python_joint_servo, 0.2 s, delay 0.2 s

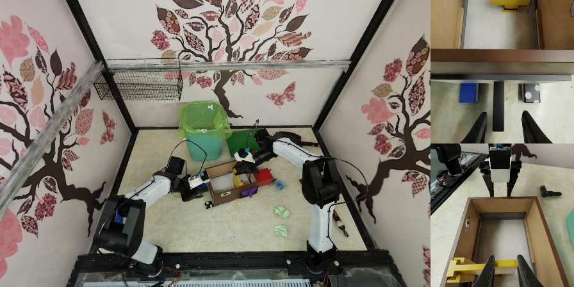R joints 19 120 95 -60 -61 -84, 343 -32 145, -25 84 -48, 96 28 1, 26. L joints -15 88 48 -29 31 52, 283 141 68, 17 -57 -81, -96 -29 0, 39. Camera -124 62 889, 64 0 -76, -2 -100 -1
right.servo_j([0.335, 2.091, 1.659, -1.042, -1.068, -1.469])
right.gripper.move(0.026)
left.servo_j([-0.256, 1.535, 0.836, -0.498, 0.544, 0.906])
left.gripper.move(0.039)

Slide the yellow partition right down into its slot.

right.servo_j([0.337, 2.101, 1.651, -1.037, -1.035, -1.470])
right.gripper.move(0.000)
left.servo_j([-0.254, 1.535, 0.846, -0.511, 0.553, 0.912])
left.gripper.move(0.040)
